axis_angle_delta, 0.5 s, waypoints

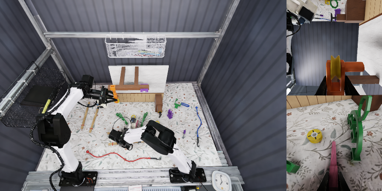R 300 -3 13, 77 -29 -57, -35 -94 0, 13. L 373 101 267, 0 -96 -29, 100 -1 0, 25. Camera -131 -53 891, 64 -2 -77, -2 -100 0

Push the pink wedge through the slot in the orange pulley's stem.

right position: -1.9 2.6 14.5; rotation: 0.97 -0.16 0.17 33.5; gripper: 0.0
left position: 0.0 0.0 0.0; gripper: 0.0
